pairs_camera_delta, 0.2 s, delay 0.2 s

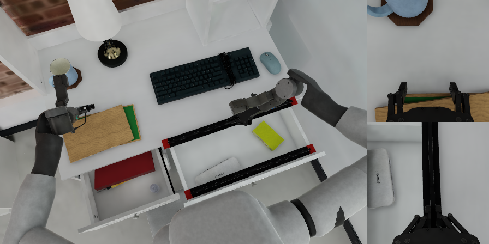R 189 -8 1025, -55 37 75, -33 -92 21, 8. L -401 -52 1058, -12 -18 98, 97 -23 7, 72. Camera 1028, 0 -31 -95

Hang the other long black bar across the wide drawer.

R: position x=+16 y=+32 z=+21 rotation rx=+2.7 ry=-0.5 rz=-0.2 grip=-8 | L: position x=+0 y=+0 z=+0 grip=+1
